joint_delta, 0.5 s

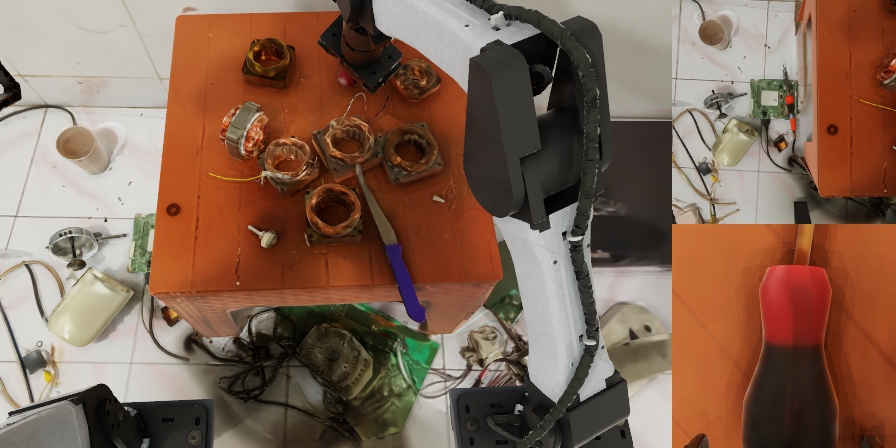R joints 23 139 116 -47 8 67, 516 -55 23, 37 1 -93, -66 -71 -26, 68. L joints 14 77 98 -85 6 12, 269 299 302, 46 1 -89, 0 -100 -1, 93. Camera 23 8 615, 37 -3 -93, -4 -100 2

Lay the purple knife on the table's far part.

R504502505488504507501
